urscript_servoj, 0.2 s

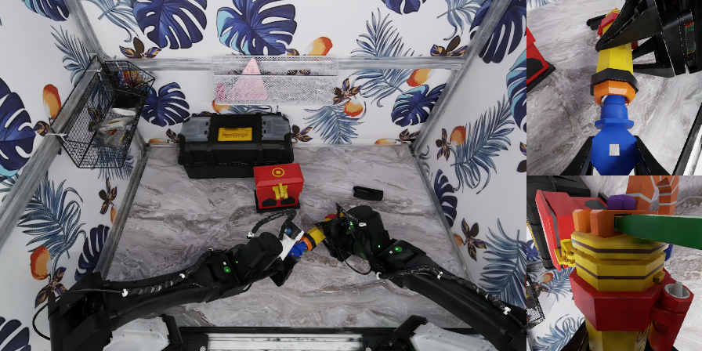R joints 34 63 37 -13 -5 90, 270 -105 161, 59 50 -63, -53 -35 -77, 41. L joints -61 72 42 -6 -6 -11, 198 -15 167, 48 -64 -60, -76 -65 9, 35. Camera -122 54 900, 63 1 -78, 1 -100 0
servoj([0.5916, 1.1034, 0.6507, -0.2309, -0.0817, 1.5780]) # right
rq_move(142) # right
servoj([-1.0649, 1.2605, 0.7253, -0.1076, -0.1019, -0.1879]) # left
rq_move(157) # left

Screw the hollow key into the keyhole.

servoj([0.5909, 1.2235, 0.8258, -0.5077, -0.1041, 1.5756]) # right
rq_move(255) # right
servoj([-1.1850, 1.3125, 0.7444, -0.1225, -0.3723, 0.0650]) # left
rq_move(255) # left
